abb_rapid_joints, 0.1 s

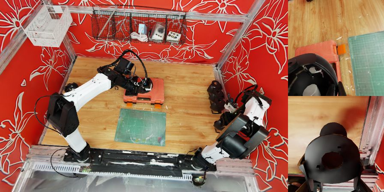R joints -40 87 68 -76 0 -41, 181 -459 127, -7 5 -100, 0 -100 -5, 59. L joints -33 97 83 -43 29 62, 315 11 204, 14 -66 -74, -95 12 -29, 5. Camera -153 -9 897, 54 1 -84, 6 -100 2
T_ROB_R: MoveAbsJ [-40.2,87.2,68.2,-75.8,0.1,-41.4], vmax, fine, tool0;
T_ROB_R: g_MoveTo 58.6;
T_ROB_L: MoveAbsJ [-32.5,96.9,82.7,-43.2,28.6,62.3], vmax, fine, tool0;
T_ROB_L: g_MoveTo 4.7;

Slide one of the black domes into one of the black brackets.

T_ROB_R: MoveAbsJ [-30.0,83.7,68.0,-76.0,-12.2,-49.0], vmax, fine, tool0;
T_ROB_R: g_MoveTo 47.2;
T_ROB_L: MoveAbsJ [-32.6,96.9,82.8,-41.2,27.5,61.1], vmax, fine, tool0;
T_ROB_L: g_MoveTo 0.0;
